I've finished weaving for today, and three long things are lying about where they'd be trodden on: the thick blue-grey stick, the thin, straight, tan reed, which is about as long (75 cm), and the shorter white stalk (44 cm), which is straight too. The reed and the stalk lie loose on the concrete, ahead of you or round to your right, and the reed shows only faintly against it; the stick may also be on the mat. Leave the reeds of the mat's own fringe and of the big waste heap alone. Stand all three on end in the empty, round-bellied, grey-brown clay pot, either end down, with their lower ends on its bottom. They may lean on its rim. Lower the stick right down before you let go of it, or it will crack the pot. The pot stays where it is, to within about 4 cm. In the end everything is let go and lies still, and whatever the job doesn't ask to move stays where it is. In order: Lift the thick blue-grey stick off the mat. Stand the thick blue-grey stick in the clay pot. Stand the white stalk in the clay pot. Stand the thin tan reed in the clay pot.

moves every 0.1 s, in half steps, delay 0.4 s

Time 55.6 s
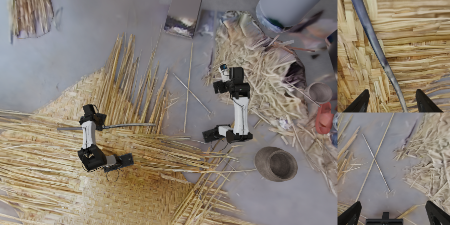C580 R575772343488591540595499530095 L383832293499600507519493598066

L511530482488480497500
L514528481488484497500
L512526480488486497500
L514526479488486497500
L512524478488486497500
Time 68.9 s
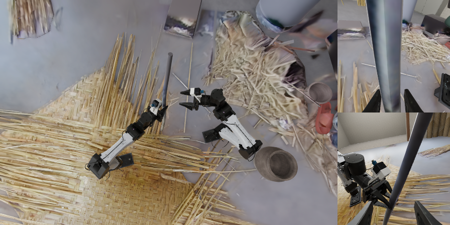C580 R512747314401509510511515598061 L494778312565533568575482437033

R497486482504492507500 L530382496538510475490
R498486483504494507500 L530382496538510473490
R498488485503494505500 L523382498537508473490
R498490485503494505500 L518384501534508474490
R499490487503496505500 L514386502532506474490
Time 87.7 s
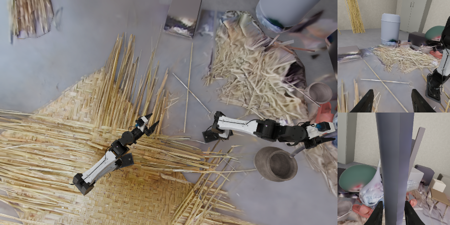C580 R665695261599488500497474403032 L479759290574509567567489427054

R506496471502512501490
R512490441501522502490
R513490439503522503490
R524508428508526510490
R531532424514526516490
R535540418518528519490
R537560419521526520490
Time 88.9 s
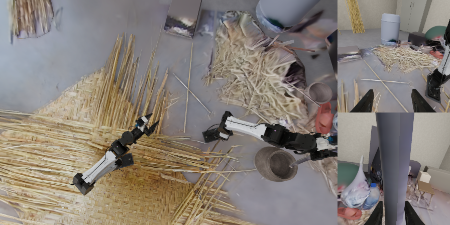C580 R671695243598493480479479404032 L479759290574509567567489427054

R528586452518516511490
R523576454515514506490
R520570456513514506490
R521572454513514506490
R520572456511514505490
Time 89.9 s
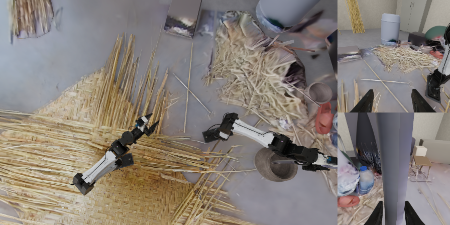C580 R681727226593515467467494406032 L479759290574509567567489427054

R524588457512512509490
R522586458512512509490
R522588458512512509490
R520590458512512509490
R519588462510510509490
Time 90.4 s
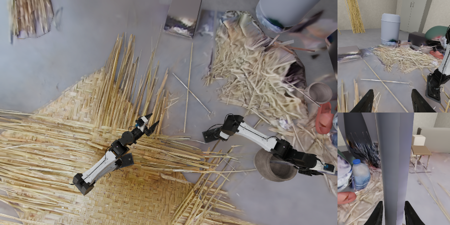C580 R685742219590523464463498407032 L479759290574509567567489427054

R516584463510510509490
R513576468508510508490
R511566474507508506490
R508556477505508505490
R505542483505506504490
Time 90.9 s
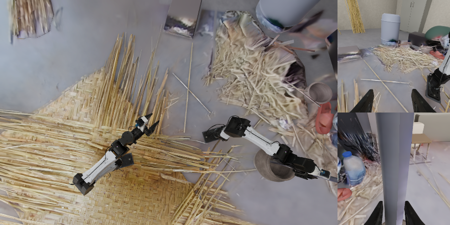C580 R688758212587531461458502409032 L479759290574509567567489427054

R504538485503506503490
R502536486503506505490
R504540486505506505490
R503544488504506507490
R501544488504506507490
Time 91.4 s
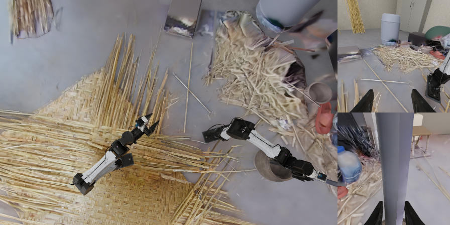C580 R690765209585534460456504410032 L479759290574509567567489427054

R501546488504504507490
R501544488505504505490
R501542490504504507490
R502542492504504507490
R502542494504502507490
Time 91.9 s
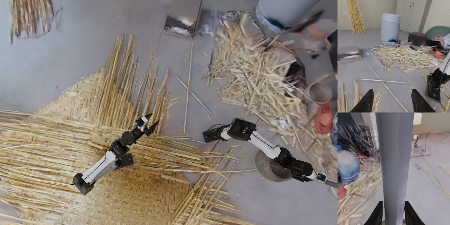C580 R691768208584534459455505411032 L479759290574509567567489427054

R502542494504502507490
R501542496504502509490
R501542496506502510490
R501542496506502510490
R499540498506502510490
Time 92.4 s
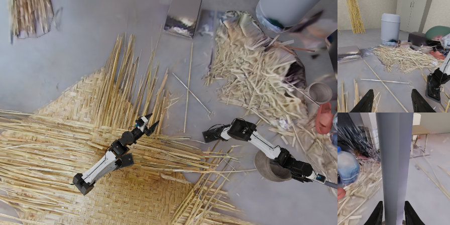C580 R691768207585534458454505411032 L479759290574509567567489427054

R496538501506502510490
R493538502507502512490
R493538502507500512490
R493538502507500512490
R495536505507500512490
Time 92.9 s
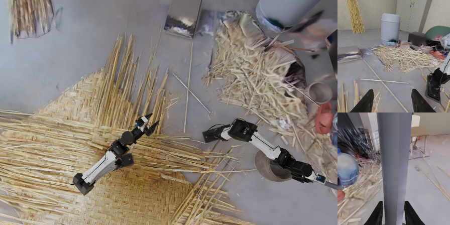C580 R692768206585532458454505411032 L479759290574509567567489427054

R495536505507500512490
R495534505507500512490
R493532502506500510490
R495530503506500510490
R495530503506500510490
R495530503506500510490
R495530503506500510490
R495530505506500510490
R495532503506500510490
R495532503506500510490
R495530503506500510490
R495530505506500510490
R495530505506500510523
R495530503506500510523
R495530503506500510521
R507466498494500492500
R514406494482498474500
R517396492481498470500
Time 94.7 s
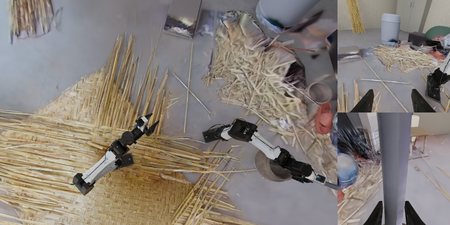C580 R689781207579546460452506412054 L479759290574509567567489427054

R492388506481498470500
R466392524484498475500
R457414530488498482500
R456460548493494496500
R462510562497488510500
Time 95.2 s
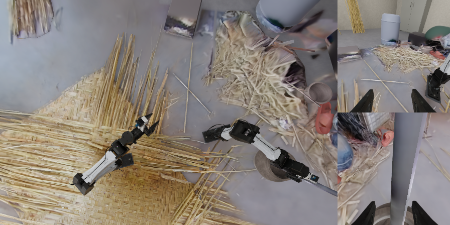C580 R688781208579547460452506412054 L479759290574509567567489427054

R466538570501486519500
R478542581500480523500
R489540586498476524500
R493546587495476526500
R491554587495476528500
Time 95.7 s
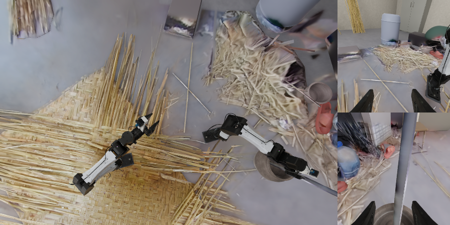C580 R679767216582540459455502411054 L479759290574509567567489427054

R486558583494476529500
R484552581494476529500
R482552580494476529500
R480552582494476529500
R479550577493476527500
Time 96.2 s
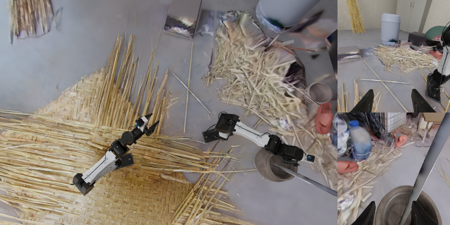C580 R677773236581552474473493404054 L479759290574509567567489427054

R477550577493476527500
R474552578495476528500
R475552576495476528500
R473552576494476529500
R471550575494476529500
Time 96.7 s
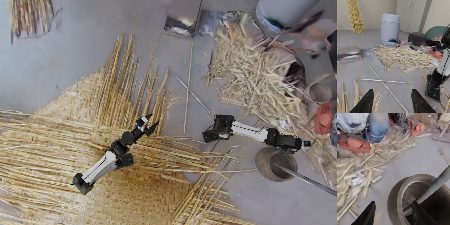C580 R674778252577562484490487401054 L479759290574509567567489427054

R472546571495478528500
R470542571495478528500
R472540571493476527500
R475536570493478525500
R475536570493478525500
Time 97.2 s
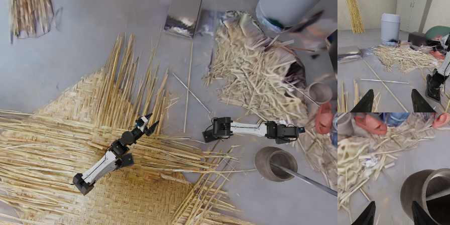C580 R669786268566575496511484402054 L479759290574509567567489427054

R470536571493478525500
R471534567493478525500
R469536568493480525500
R466536570493480527500
R466536570493480525500
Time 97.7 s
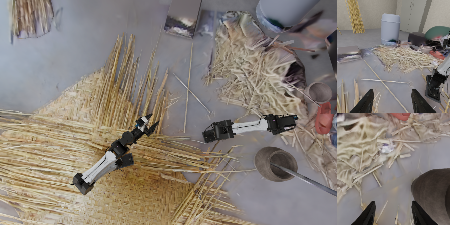C580 R662792284554584503532483407054 L479759290574509567567489427054

R463534569493480525500
R461534568491480525500
R459534567491482525500
R457534567489480524500
R453536566489480524500
